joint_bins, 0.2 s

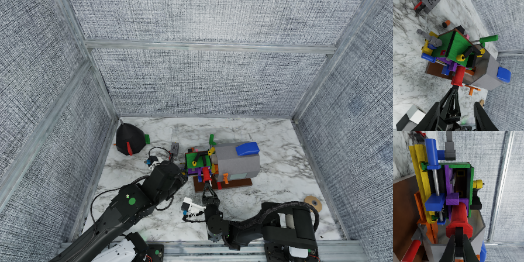R joints 80 112 38 70 73 -86, 224 30 141, 99 12 -2, 2 0 100, 10. L joints -44 53 60 -50 -10 -79, 214 133 257, 64 -39 -67, 36 -62 70, 42. Camera -92 98 900, 63 -3 -78, -1 -100 3

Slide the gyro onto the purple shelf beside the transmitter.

128 128 128 128 128 128 0 128 128 128 128 128 128 119
